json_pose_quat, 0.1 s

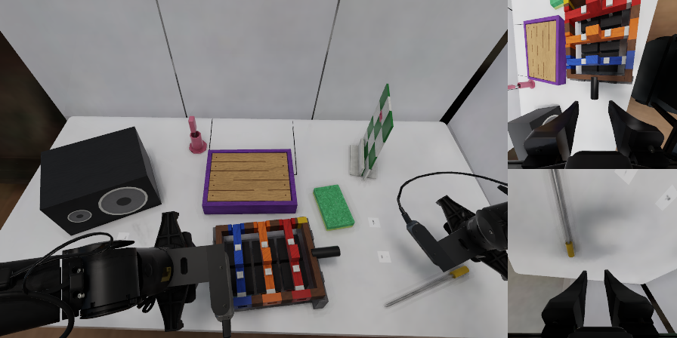R 250 -433 81, 29 -32 -90, 88 45 12, 29. L 168 96 146, 36 -15 -92, -93 -12 -34, 50. Camera 3 -16 637, 61 1 -79, 1 -100 0
{"right": {"position": [0.250, -0.433, 0.081], "rotation": [0.214, 0.520, 0.824, -0.061], "gripper": 0.029}, "left": {"position": [0.168, 0.096, 0.146], "rotation": [0.067, -0.727, 0.658, -0.185], "gripper": 0.050}}

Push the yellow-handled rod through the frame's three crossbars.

{"right": {"position": [0.227, -0.434, 0.074], "rotation": [0.178, 0.534, 0.823, -0.077], "gripper": 0.030}, "left": {"position": [0.167, 0.099, 0.142], "rotation": [0.070, -0.723, 0.663, -0.178]}}
